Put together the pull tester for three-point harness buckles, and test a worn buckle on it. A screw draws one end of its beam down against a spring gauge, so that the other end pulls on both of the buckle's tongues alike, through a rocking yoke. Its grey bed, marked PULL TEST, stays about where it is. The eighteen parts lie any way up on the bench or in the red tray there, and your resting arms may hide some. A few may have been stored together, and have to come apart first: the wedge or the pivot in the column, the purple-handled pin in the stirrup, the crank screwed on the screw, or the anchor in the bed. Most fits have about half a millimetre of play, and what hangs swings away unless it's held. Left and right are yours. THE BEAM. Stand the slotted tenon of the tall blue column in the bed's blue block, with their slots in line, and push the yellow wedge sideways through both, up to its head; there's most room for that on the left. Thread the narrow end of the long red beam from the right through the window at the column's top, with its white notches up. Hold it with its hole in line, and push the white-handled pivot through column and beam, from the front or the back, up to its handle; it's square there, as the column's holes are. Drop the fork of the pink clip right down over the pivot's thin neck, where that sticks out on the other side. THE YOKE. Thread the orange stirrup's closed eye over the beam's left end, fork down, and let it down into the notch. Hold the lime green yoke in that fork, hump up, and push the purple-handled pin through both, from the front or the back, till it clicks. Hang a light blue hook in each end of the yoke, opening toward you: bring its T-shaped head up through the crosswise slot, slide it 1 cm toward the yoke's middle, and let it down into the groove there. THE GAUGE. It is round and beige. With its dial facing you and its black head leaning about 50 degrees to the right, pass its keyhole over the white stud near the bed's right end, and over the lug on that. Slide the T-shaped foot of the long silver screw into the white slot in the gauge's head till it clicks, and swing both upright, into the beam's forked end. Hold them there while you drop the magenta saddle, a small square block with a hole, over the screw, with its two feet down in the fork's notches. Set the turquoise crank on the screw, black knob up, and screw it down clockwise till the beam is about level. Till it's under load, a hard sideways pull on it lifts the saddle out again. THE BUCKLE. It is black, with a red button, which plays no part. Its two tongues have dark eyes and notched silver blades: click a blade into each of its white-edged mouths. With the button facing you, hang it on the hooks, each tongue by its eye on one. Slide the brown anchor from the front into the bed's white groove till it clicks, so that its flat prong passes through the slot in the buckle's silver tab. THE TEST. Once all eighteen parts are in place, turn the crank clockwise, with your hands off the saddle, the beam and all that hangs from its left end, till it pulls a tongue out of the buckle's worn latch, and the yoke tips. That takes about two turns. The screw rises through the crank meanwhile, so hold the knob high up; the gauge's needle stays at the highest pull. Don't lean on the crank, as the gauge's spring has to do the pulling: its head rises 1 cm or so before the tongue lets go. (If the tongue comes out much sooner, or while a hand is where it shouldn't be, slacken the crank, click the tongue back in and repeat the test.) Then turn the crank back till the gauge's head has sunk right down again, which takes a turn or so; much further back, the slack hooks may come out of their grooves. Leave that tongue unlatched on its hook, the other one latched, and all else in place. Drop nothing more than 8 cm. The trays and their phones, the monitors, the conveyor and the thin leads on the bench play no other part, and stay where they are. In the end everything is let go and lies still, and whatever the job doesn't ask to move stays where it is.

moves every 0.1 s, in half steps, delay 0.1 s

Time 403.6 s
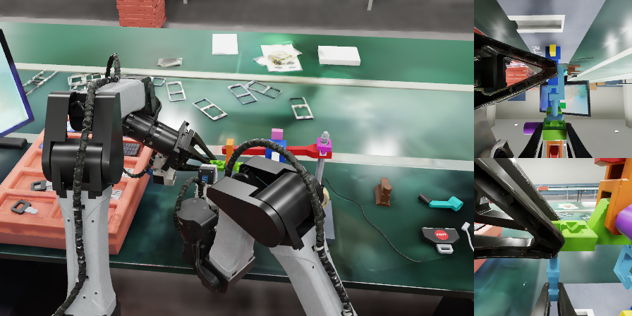C540 R491660410510505599599501490010 L492647409585551490512500599024

R502496498
hold
hold
hold
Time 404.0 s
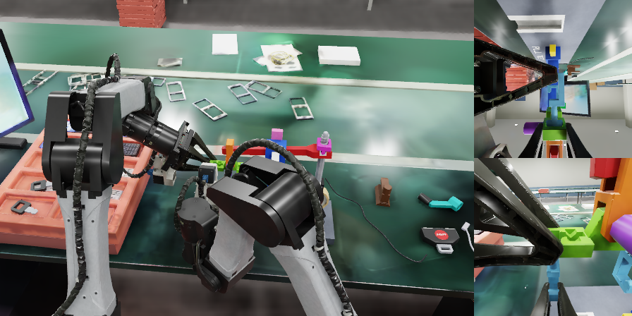C540 R491659410510504599599502490010 L492647409585551490512500599024

hold
hold
R502502498
R502500498
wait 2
R500496498
R500496500
R500494500498500498491
R500492500
R500492500
R500492500
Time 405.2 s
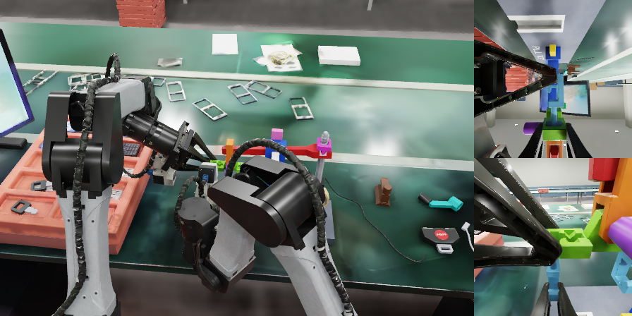C540 R491659410510505599599501490010 L492647409585551490512500599024

R500490500
R500488500
R500486500
R500484500
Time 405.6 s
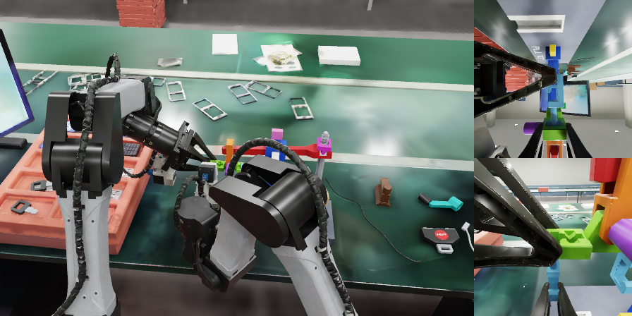C540 R491659410510506599599500490010 L492647409585551490512501599024

R500482500
R498480500
R498482500
R498486500
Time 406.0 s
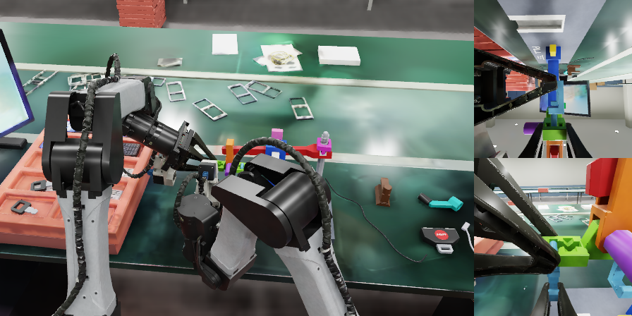C540 R491657410510505599599501490010 L492647409585551490512501599024

R498488500
R498488500
R498490500
R498492500
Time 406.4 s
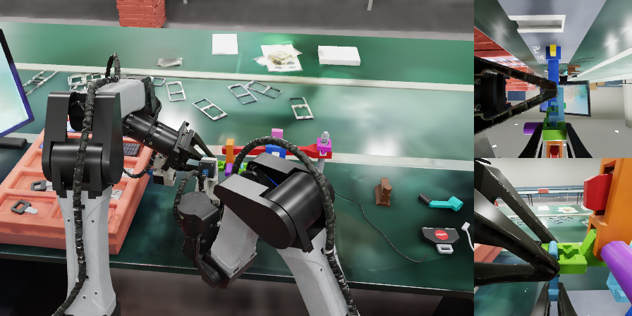C540 R491655410510505599599501490010 L492647409585551490512501599024

hold
hold
hold
R500496500
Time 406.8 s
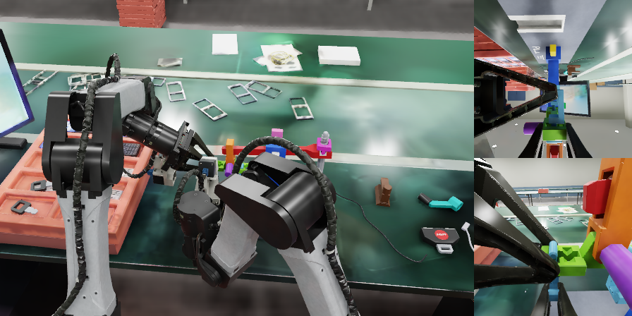C540 R491655410510505599599501490010 L492647409585551490512501599024

R500494500
R502496500
R506498498502498500491
R508500499
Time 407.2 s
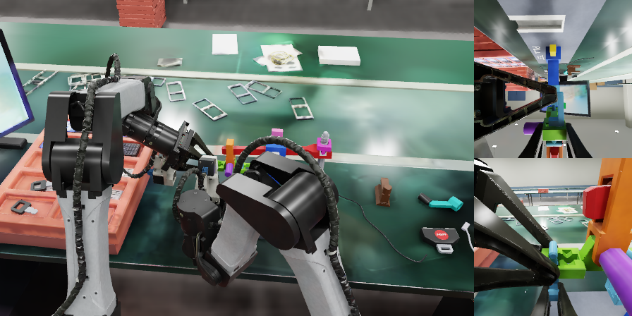C540 R491655410510505599599500490010 L492647409585551490512501599024

R510498499
R512494501
R514494501
R512494501
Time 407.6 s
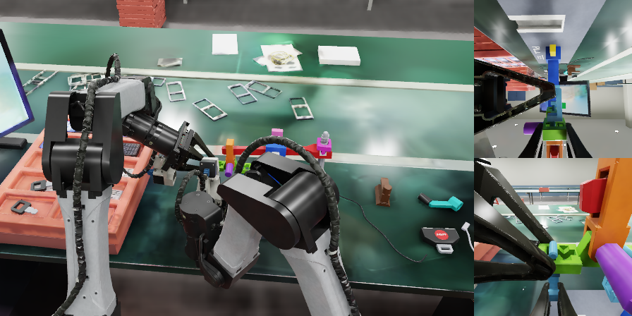C540 R492656409509506599600499491010 L493647408585551489512501599024

R510494503
R506494502504502504491
R504496502504502506491
R504502502504502504491
R506506502
R506506502
R506506502
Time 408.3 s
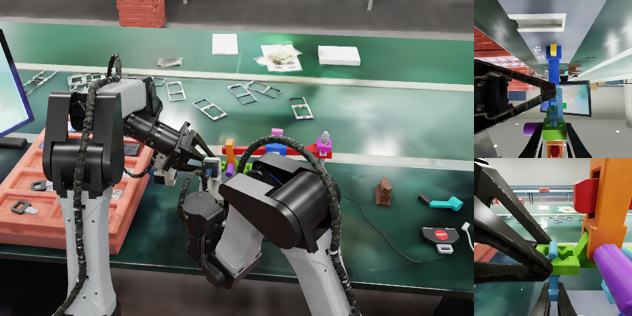C540 R493655409509505599600500491010 L493647408585551489512501599024

R506508502
R506508502
R504508500
R506508500
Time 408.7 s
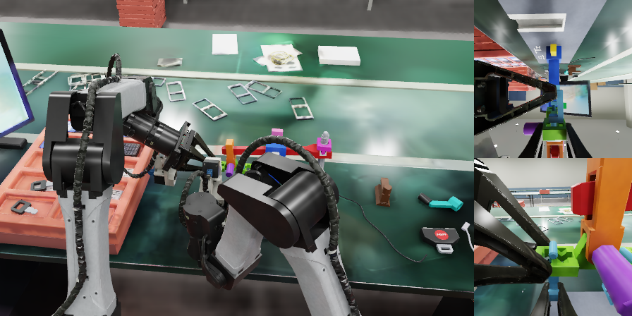C540 R493655409509504600600502491010 L493647408585551489512501599024

R504508500
R504508500
R502506498
R500504498
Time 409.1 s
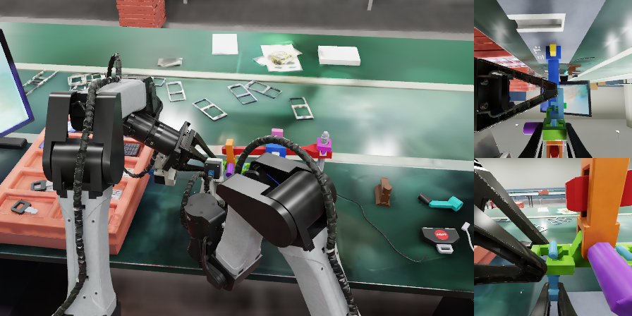C540 R494656410510503599599502490010 L493647408585551489512500599024

R498504498
hold
hold
hold
hold
R502502498
R504500498
R504502500
R502502500
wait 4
R500500500500500500516 L498500502500500500516
R500498500500500500516 L496500502500500500516
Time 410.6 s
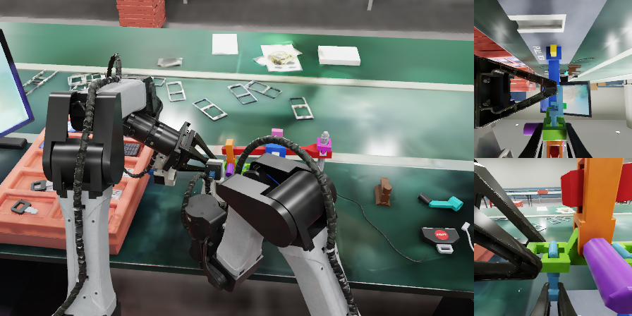C540 R495657409510504599599501490011 L493647408585552489512501599024

R500498500500500500514 L498500502500500500514
hold
hold
hold
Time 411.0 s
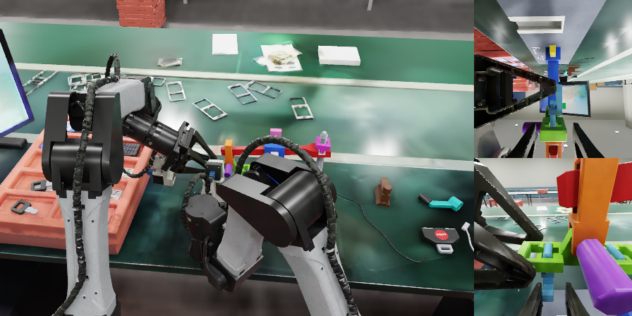C540 R495657409510504599599501490025 L492647409585552490512501599038

hold
hold
hold
hold
hold
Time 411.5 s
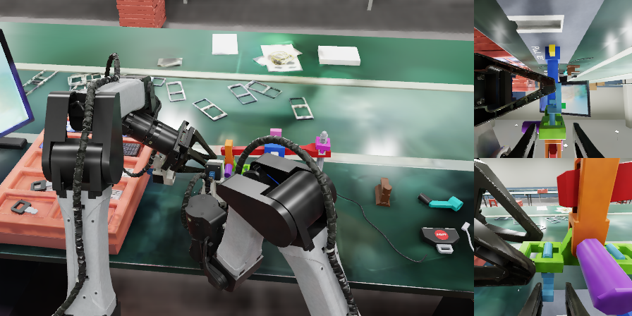C540 R495657409510504599599500490025 L492646409585552490512500599038

hold
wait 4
R495496488 L490494501
R492496475 L480488501
R491496455 L464478504
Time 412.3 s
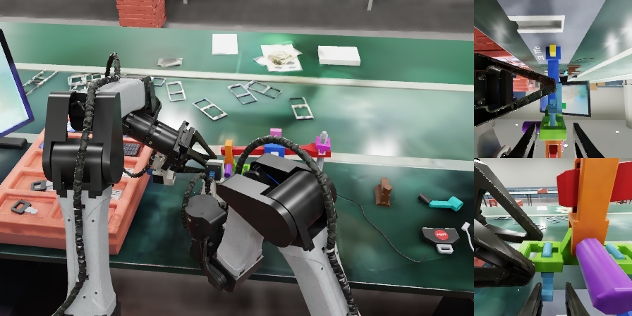C540 R495657409511505599599500489025 L492646409585551489513500599038

R486492437 L446472502
R508506438493496491510 L454480501
R534520448485494483510 L472490492
R559530456480498477505 L491500485494502502500
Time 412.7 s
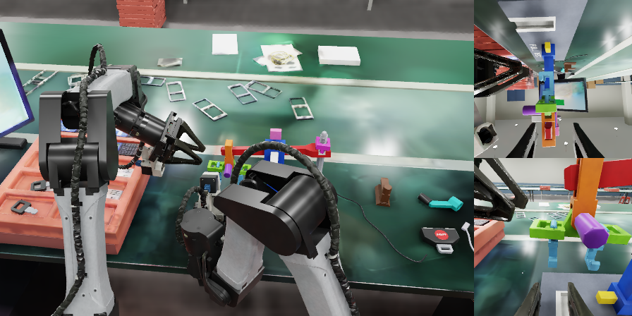C540 R495659399508509599600494492034 L485642411586551492511499599038

R565536460476498474500 L497504488
R558536466476498476500 L499504492
R562532466475502480500 L498506494
R568528467477506482500 L498506496
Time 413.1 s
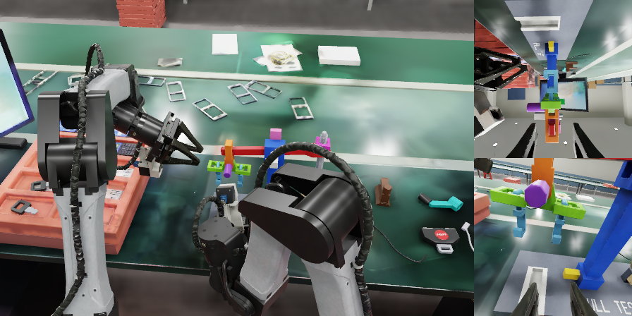C540 R508663392511520597598480493034 L485641410586551490511500599038

R577528465477508484500 L498506498
R560524474481508489500 L498504498
R562524474481512491500 L498504498
R566524472480516493500
